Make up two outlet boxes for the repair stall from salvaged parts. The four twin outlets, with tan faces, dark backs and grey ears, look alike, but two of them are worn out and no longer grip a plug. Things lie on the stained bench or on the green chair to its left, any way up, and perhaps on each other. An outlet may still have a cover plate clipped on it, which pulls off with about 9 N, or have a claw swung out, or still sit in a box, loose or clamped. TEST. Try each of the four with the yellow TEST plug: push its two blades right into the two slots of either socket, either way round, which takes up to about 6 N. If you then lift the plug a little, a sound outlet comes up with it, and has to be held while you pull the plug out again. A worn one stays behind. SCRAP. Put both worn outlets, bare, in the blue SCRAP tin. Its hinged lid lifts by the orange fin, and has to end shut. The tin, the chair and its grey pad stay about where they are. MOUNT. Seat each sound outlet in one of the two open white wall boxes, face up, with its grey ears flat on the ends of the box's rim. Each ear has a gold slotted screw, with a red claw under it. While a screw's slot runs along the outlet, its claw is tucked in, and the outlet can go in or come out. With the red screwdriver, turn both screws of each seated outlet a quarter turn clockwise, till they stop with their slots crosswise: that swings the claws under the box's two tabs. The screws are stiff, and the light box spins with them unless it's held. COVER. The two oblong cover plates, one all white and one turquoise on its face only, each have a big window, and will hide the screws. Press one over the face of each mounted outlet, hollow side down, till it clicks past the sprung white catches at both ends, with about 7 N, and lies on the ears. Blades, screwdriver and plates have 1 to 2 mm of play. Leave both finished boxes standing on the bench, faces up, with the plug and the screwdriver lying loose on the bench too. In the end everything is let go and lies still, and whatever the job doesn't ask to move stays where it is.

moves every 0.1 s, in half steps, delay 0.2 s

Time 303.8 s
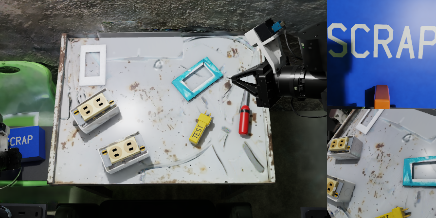C571 R529666320424558529561549562000 L365786306497595529599500511033

L509478486
L507492487
L506500490
L504502491
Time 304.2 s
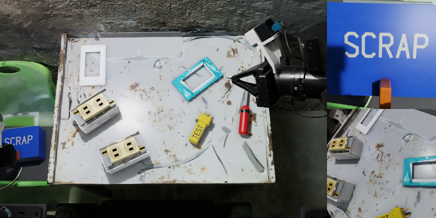C571 R529666320424558529561549562000 L365780306497595530599500511033

L503502494
L503502494
L502502495
L500500496
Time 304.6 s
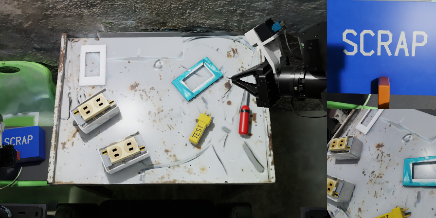C571 R529666320424558529561549562000 L365780306497596529599499511033

L501500497
hold
hold
hold
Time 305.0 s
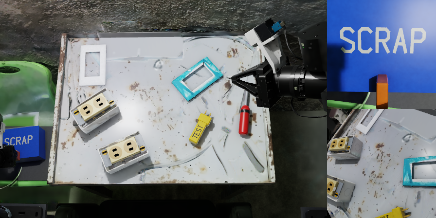C571 R529666320424558529561549562000 L366781305498596528599499510033

R505512497488508490540
R510524497476514481540
R522544500456528462529
R531560500442536449505
R544576493429544437500
R557590484421550430500
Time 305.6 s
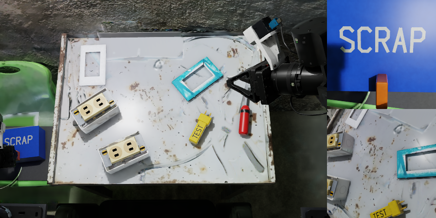C571 R530669322434571526572549549044 L366781305498596528599499510033

R566594475419552425500
R571592468417552421500
R573580462421550426500
R574568460426546430500
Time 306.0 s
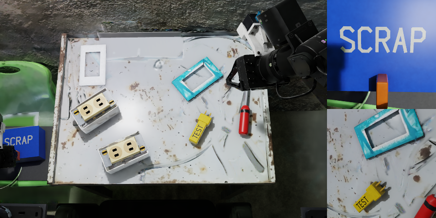C571 R535681324464593508593535514044 L366780305498596528599499510033

R566548457439536444500
R558530459451528453500
R546514463466520466500
R536502470478512475500
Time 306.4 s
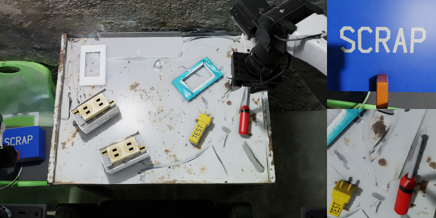C571 R539691323487598484599511490044 L366780305498596528599499510033

R529500474485506483500
R525500478488504486500
R522502482489504488500
R521502485489504488500
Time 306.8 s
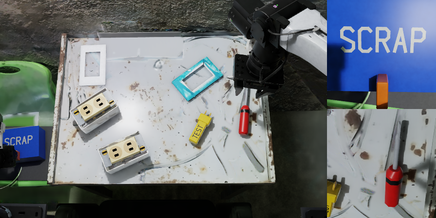C571 R541691321491597479599506486044 L366780305498596528599499510033

R518502486490502489500
R513502491494500492500
R508502494
R504500495
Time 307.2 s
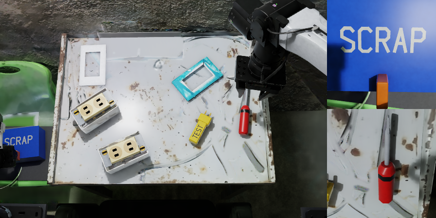C571 R544691320496597476599501484044 L366780305498596528599499510033

hold
hold
hold
R495522496
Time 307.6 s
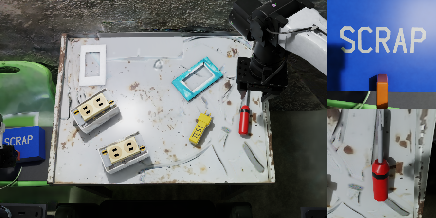C571 R544691319497597475599499484044 L366780305498596528599499510033

R494542488
R493564481
R491570482
R485550492505500504500
R481544498506498508500
R481540498506500508500
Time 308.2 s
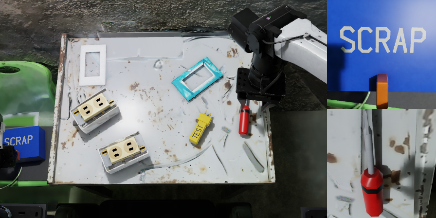C571 R545700315499596472599497484044 L366780305498596528599499510033

R485542492503500505500
R484538490
R486530494503498505500
R487528493
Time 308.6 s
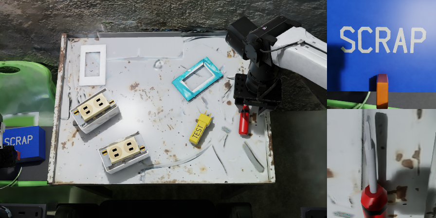C571 R545705315498597474599498484044 L366780305498596528599499510033

R489526492
R488526490
R490528489
R490528489
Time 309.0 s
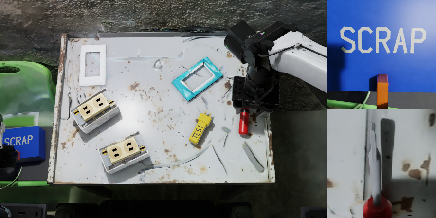C571 R544708315497597475599499484044 L366780305498596528599499510033

R491522491
R491516491
R491512491
R493510490
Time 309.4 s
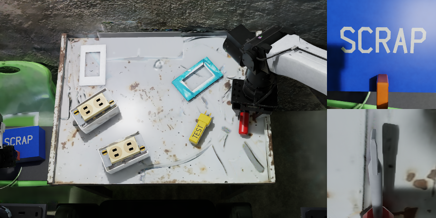C571 R544710315497597476599499484044 L366780305498596528599499510033

R493510490
R493510490
R493506490
R493504495
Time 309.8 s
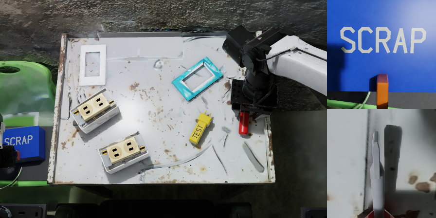C571 R544711314497597475599499484044 L366780305498596528599499510033

R496502497
hold
hold
hold
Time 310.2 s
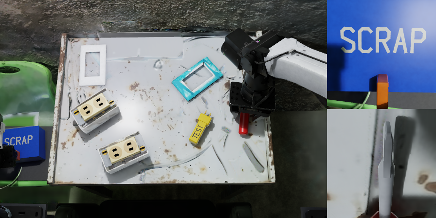C571 R543712314496597475599500484044 L366780305498596528599499510033

R502498499500500500467
R502498499500500500467
R500498500500500500482
R501498502500500500490
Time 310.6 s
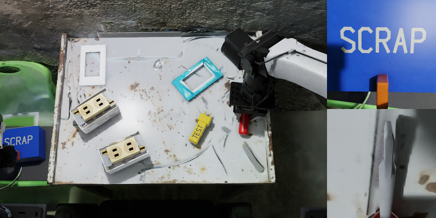C571 R543712313496597475599500484021 L366780305498596528599499510033

R501498502500500500490
R501498502500500500490
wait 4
R500478500 L511474503503506505506
R500458500 L521446505505514509506
R497426499 L539400509508526516500
R492400502 L547372521512536523500
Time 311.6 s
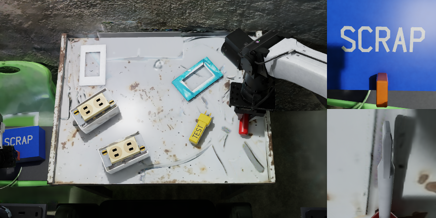C571 R543711313497596474599499484022 L367777304497596528600500509039

R457398495500510509490 L549358524514542527500
R425404485496520513490 L547360525515542528500
R383420470490530519490 L542372521512538528500
R355434463484538522490 L544384511508534525500
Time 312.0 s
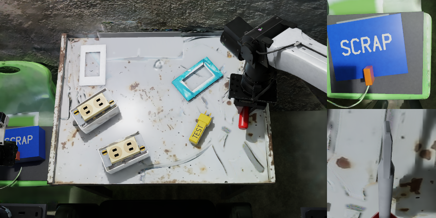C571 R538700315493597475598502481022 L376753308493592538599512489039

R339448464478544523490 L544396498500532522500
R333460465474548524490 L543402491497530520500
R334462466473552523490 L550406479492530520500
R331456470474552524490 L554412465486532521500
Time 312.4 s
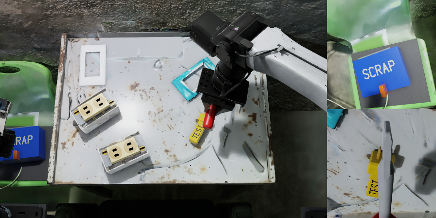C571 R514690310477593472593513466022 L383729315488584554592529474039

R340454477480548526490 L567414452484534522500
R351458482482546525490 L572410452487536523500
R386468489483538520490 L580410450493540522500
R409474498487530518490 L581416447499538521500
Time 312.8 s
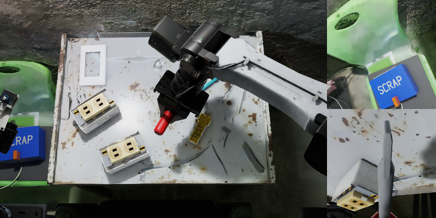C571 R490685305461587470582517445022 L395708316493577563581542459039

R441482503491520514490 L586430440505538518500
R463486506496512509490 L589434441510536515500
R476488506499506507490 L594436442519536510500
R479490504502502508490 L597434448528534506500
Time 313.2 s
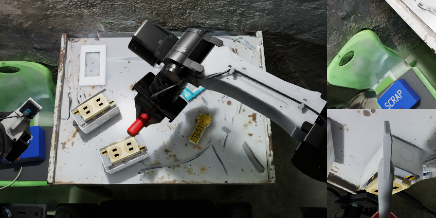C571 R481683304454584470574517435022 L414694308508571570563551441039

R481492503502500508490 L605434450537534501500
R483492502502500508490 L611428454543532496500
R485492501501500506490 L620418458548532489500
R488494502 L632408463552532482500
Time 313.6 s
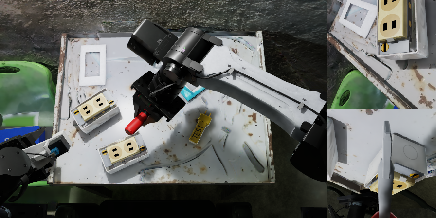C571 R480683304453583470573517434022 L434688295530562572539561431039

R492496502 L631404471551530476500
R496498502 L628400472547528473500
L605406482538522474500
L587418485530518475500
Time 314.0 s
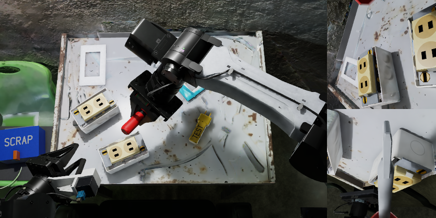C571 R479682304451582471573519434022 L453681287549547574523574437039

L557432493520510478500
L537444497513504482500
L521458501509500486500
L515468499506498490500
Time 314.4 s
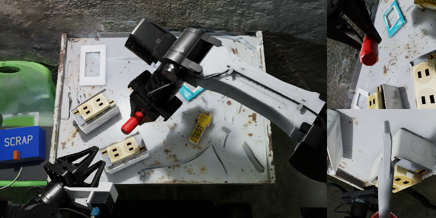C571 R479682304451582470573519434022 L462675285558536573522579443039

L512472498504498491500
L512476498503498492500
L512478501503498494500
L507482501
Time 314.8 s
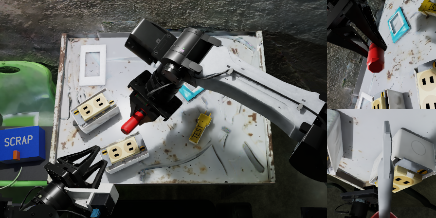C571 R479682304451582471573519434022 L463674285559534574524580445039

L504490500
L502496499
hold
hold
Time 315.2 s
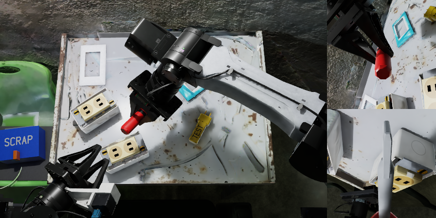C571 R479682304451582471573519434022 L464671285559531575526580446039

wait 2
L511508517497500499500
L522512534
L536518549
L543518548495504496500
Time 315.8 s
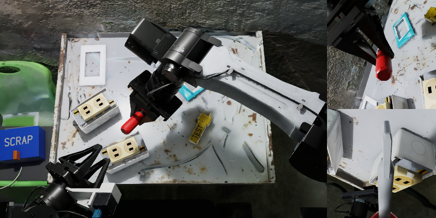C571 R479682304451582471573519434022 L465672287557531576527580446039

L539508532496508493500
L539498523498510488500
L538494521498510488500
L535498525500508491500
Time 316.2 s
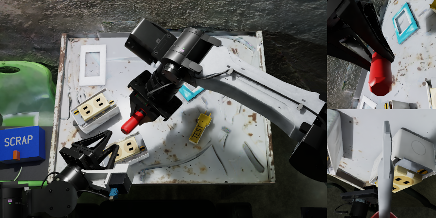C571 R479682304451582471573519434022 L469676294556534576526580446039

L531498520499506494500
L525494514499506494500
L520494512499506494500
L516500514499504494500
